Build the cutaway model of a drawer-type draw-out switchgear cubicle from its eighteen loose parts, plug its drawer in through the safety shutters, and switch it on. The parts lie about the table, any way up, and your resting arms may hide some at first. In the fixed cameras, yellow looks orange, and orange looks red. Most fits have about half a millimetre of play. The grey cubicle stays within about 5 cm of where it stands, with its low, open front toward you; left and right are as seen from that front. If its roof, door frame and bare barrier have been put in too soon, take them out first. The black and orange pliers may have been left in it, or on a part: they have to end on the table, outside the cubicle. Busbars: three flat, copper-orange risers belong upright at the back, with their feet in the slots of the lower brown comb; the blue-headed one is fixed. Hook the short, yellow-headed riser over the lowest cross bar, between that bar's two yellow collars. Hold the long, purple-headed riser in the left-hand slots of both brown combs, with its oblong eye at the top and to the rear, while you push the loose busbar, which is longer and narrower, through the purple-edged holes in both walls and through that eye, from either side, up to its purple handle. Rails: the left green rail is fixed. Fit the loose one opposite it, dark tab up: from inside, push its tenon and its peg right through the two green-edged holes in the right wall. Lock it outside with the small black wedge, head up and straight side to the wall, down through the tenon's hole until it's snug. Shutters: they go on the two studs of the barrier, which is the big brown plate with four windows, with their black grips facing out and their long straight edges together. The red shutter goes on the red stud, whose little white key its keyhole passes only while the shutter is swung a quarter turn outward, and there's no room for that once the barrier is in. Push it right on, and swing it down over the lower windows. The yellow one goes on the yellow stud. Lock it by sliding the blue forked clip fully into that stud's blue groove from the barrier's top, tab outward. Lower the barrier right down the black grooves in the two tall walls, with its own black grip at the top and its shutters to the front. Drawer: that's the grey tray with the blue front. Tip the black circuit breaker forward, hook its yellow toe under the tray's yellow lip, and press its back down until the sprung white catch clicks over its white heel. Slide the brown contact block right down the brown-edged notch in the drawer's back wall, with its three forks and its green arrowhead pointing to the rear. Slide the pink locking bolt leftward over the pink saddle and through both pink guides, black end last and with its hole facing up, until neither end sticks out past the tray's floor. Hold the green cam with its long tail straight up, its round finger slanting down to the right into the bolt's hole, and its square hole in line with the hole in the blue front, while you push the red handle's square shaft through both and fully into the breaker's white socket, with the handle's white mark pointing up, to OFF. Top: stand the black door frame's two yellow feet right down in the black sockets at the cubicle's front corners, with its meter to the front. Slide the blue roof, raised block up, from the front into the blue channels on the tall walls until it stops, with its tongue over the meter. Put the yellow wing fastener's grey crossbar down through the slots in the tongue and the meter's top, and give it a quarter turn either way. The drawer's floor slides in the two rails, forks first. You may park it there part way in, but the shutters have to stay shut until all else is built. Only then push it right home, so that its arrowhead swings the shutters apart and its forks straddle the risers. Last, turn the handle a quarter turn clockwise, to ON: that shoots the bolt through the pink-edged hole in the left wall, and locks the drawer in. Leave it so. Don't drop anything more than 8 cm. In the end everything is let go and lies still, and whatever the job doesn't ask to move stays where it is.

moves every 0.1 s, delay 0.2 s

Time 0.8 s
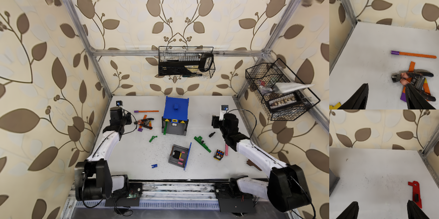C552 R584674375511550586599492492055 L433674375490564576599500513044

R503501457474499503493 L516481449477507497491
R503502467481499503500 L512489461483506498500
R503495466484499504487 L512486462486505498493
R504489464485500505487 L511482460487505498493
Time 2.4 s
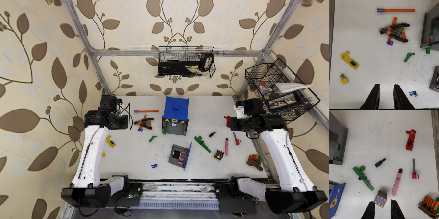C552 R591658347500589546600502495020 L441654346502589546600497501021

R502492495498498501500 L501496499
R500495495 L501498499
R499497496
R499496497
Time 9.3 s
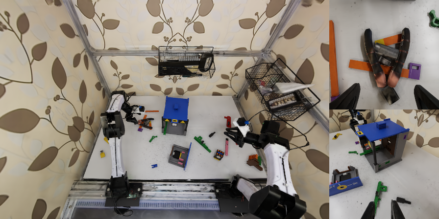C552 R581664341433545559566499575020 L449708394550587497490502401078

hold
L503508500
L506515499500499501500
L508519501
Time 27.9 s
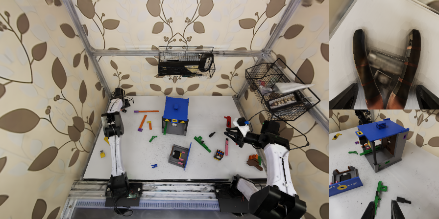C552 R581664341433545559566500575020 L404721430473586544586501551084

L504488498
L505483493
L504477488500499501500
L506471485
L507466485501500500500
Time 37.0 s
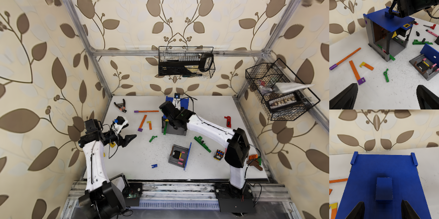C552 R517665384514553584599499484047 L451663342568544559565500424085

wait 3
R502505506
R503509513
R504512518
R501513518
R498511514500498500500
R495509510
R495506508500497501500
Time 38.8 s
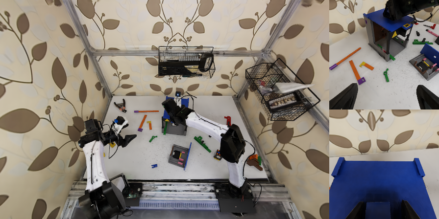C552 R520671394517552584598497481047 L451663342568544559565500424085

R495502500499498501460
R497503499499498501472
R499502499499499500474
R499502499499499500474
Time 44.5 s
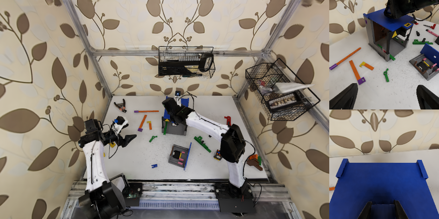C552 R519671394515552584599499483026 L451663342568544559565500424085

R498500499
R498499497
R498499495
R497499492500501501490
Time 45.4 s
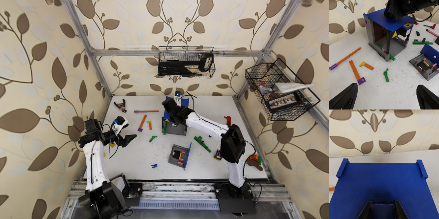C552 R519671394515551584599498483026 L451663342568544559565500424085

R497500485
R498500484
R497500483
R497500482
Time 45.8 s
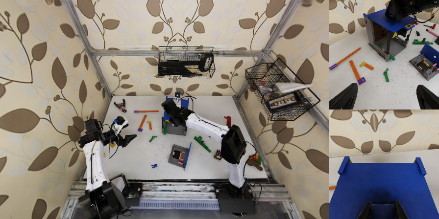C552 R518671392516551585599498483026 L451663342568544559565500424085

R498500482
R498500482
R498500483
R498500483
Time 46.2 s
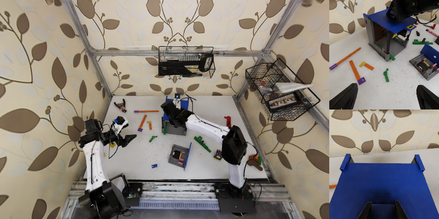C552 R518671390516550585598499483026 L451663342568544559565500424085

R498499482
R498499482
R500500500500500500490
R500500500
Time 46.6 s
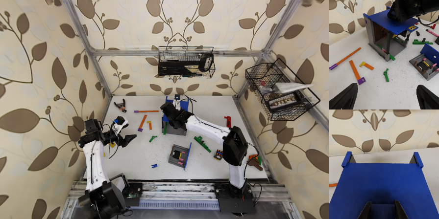C552 R518671388516550585598499482026 L451663342568544559565500424085

hold
R498500499
R497500497
R497500495500498499490
R496501492
R496501490499498499490
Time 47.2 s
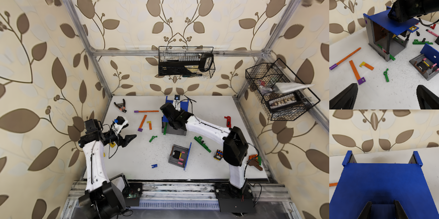C552 R517671387516550585598499482026 L451663342568544559565500424085

R496501489
R496501487
R496500485
R496500485
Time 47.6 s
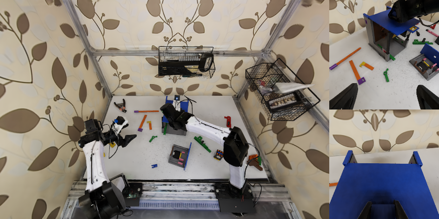C552 R517671387516549586598499483026 L451663342568544559565500424085

R497500486
R499501488
R502504491497500497490
R504506494497500497490
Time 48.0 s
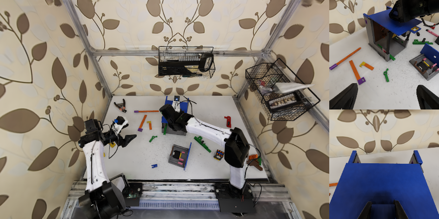C552 R516669385514548586598502483026 L451663342568544559565500424085

R504507494497500496490
R503508494497499496490
R503507494496499496490
R503507494496499496490
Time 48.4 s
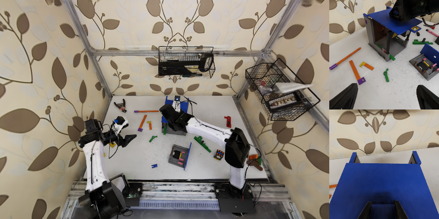C552 R516669385515548587598503482026 L451663342568544559565500424085

R502506494496499496490
R502506494496499496490
R502506494496499496490
R502504495497499497490
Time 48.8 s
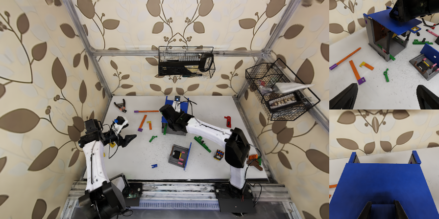C552 R517669385515548586598502482026 L451663342568544559565500424085

R500502496498499498490
R499500497
R498500498
R497499499
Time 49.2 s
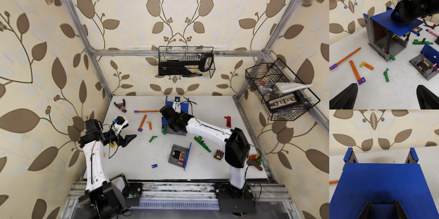C552 R518670384517550585598498482026 L451663342568544559565500424085

R498499499
hold
hold
hold
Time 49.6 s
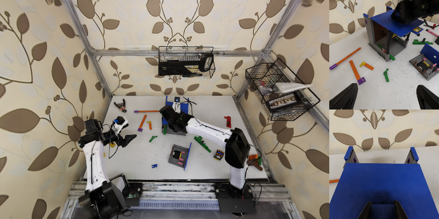C552 R517670383516550585598498482026 L451663342568544559565500424085

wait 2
R498498496
R496495492
R496487486
R497479482
R513464489499501500490
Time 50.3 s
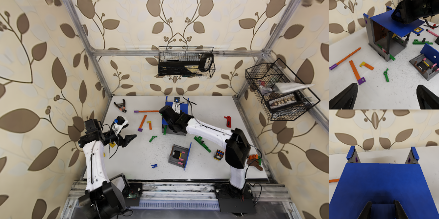C552 R516670381515550585599499483026 L451663342568544559565500424085

R529451497
R546447503498503500490
R555449507497503500490
R560457509495502498490
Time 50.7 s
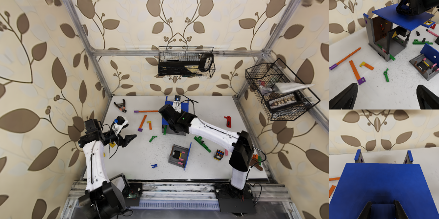C552 R518659377513551585599501484026 L451663342568544559565500424085

R560466508494500497490
R550484514493498496490
R541498520494496496490
R533508527495496496490
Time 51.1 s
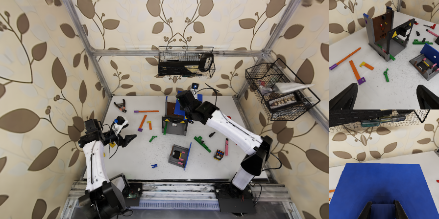C552 R540641381516552584598505478026 L451663342568544559565500424085

R529513530496495496490
R528515532498495497490
R529513533500495498490
R518507525501495499490
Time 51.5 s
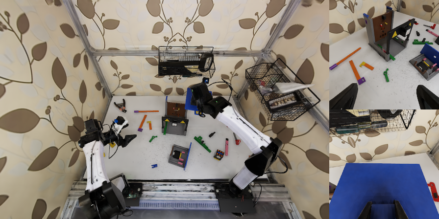C552 R553643388518555581598501478026 L451663342568544559565500424085

R518502524503495500490
R522501525504495500490
R529504529504495499490
R524503524504496499490
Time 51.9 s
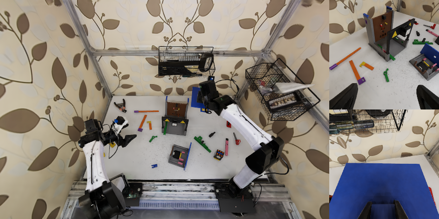C552 R560646395516555582598501480026 L451663342568544559565500424085

R517511525504496499490
R510519527504495499490
R511526531504495499490
R510534532504496499490
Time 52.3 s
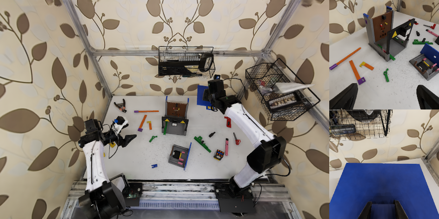C552 R569649400516554583598500480026 L451663342568544559565500424085

R505542533503497499490
R498550533502497499490
R497540527501497499490
R499539524502497499490
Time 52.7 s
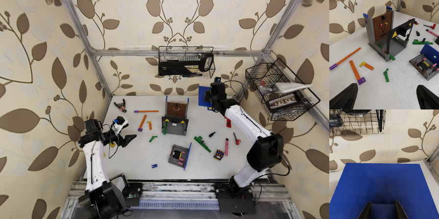C552 R572658406516552584598500481026 L451663342568544559565500424085

R501539522503498499490
R503547524503498499490
R503542521
R504544518
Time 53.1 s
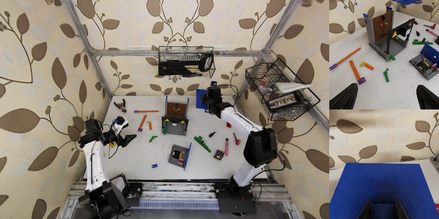C552 R572668410515551585598500482026 L451663342568544559565500424085

R505543515
R506548515503499500490
R506542514
R507544511
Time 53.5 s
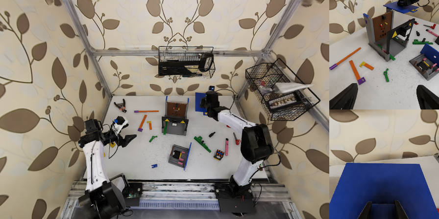C552 R572678412515551584598499482026 L451663342568544559565500424085

R507543509502498500490
R509548508503498499490
R510552505
R509548503
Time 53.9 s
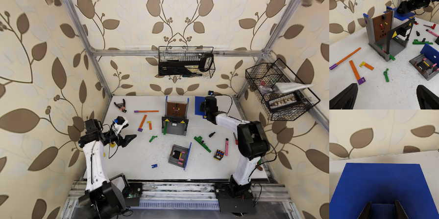C552 R574690413516551585598500482026 L451663342568544559565500424085

R508538503502498500490
R506528504504498500490
R506524504503498500490
R506524502
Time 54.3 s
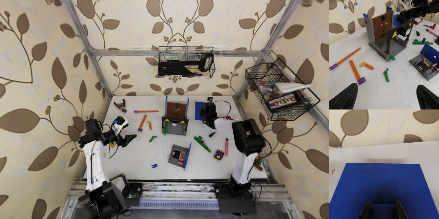C552 R576702412516551584598499482026 L451663342568544559565500424085

R506524501
R506524500
R506525500
R506526500
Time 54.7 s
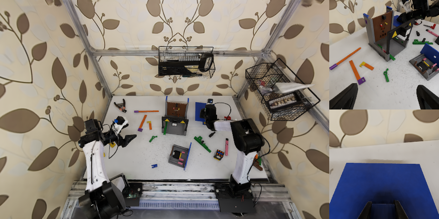C552 R577704411515549586598500483026 L451663342568544559565500424085

R506526499
R506524499
R505521500
R505519501
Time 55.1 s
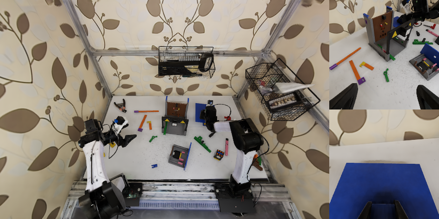C552 R578707411515549586598500483026 L451663342568544559565500424085

R505518501
R505519501
R504519500
R504520500
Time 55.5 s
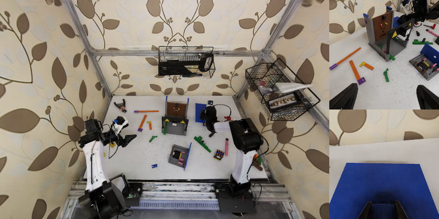C552 R578707411515548586599500483026 L451663342568544559565500424085

R504517499
R502510499
hold
R499496502
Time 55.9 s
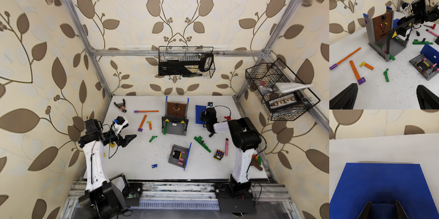C552 R579712410515551585599499484026 L451663342568544559565500424085

R499497502
hold
hold
hold
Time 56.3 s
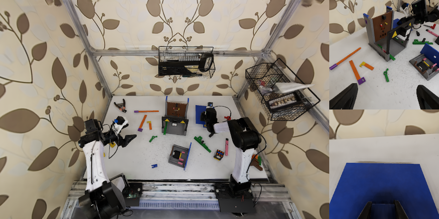C552 R579712411514550586599499484026 L451663342568544559565500424085

R500502501501501500490
R501505501
R501505501
R502507500
R503508500
R502506500
R503509500500502499490
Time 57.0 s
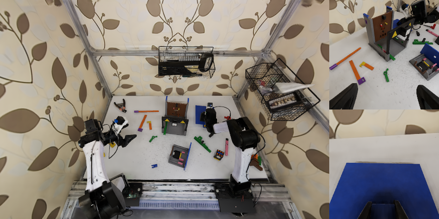C552 R579713411514549586599499484026 L451663342568544559565500424085

R504509500
R504508500
R504508500
R504507500
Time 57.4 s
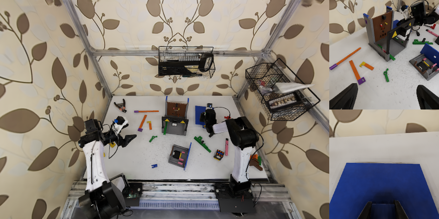C552 R579716411514549586599499484026 L451663342568544559565500424085

R504509500
R504510499
R504508499
R504504499
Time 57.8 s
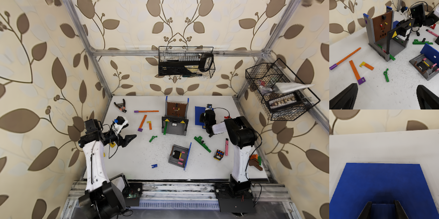C552 R579718411514549586599499484026 L451663342568544559565500424085

R504504499
R504504498
R504504498
R504504498
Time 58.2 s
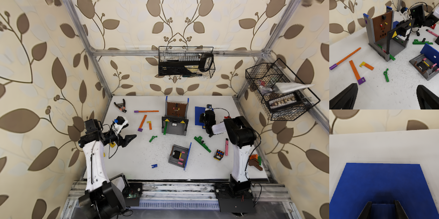C552 R579718412514548586599499484026 L451663342568544559565500424085

R504505498
R504505498
R503505498
R502505498
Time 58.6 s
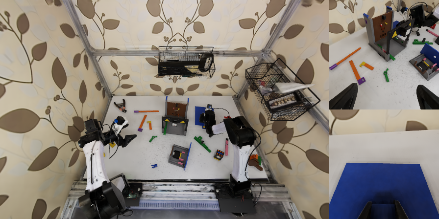C552 R579718412515548587599499483026 L451663342568544559565500424085

R502505498
R502505498
R500500500500500500490
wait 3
R500500500500500500514
R500500500500500500512
R500500500500500500511
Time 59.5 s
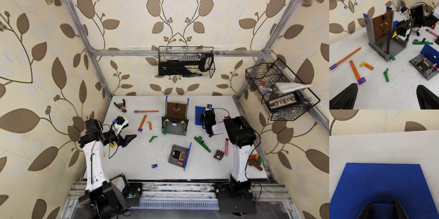C552 R579717412516547587599499483026 L451663342568544559565500424085

R498498500
R497497501
R497497501
R498497501
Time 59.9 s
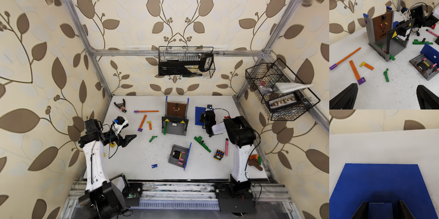C552 R580718412516548586598499482037 L451663342568544559565500424085

R498497501
R496493499
R494489497502499501500
R493487491
R492484487502499502500
R491479489503499503500
R493478491504500503500
R495480493503500502500
R496483492
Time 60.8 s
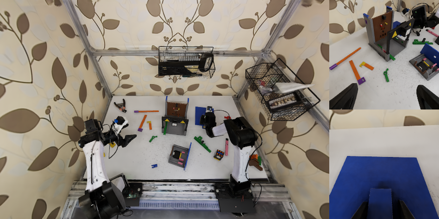C552 R579718407516549586598499483037 L451663342568544559565500424085

R496483492
R496483492503500501500
R496482492503500500500
R496482496503501501500
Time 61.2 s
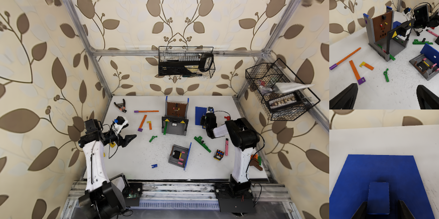C552 R580718404516550585598498483037 L451663342568544559565500424085

R497483499503501501500
R496484500503500501500
R496486500
R496486500
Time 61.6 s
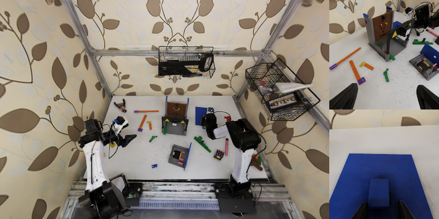C552 R580717403517550585598498482037 L451663342568544559565500424085

R496486500503500501500
R497488500
R498494499
hold
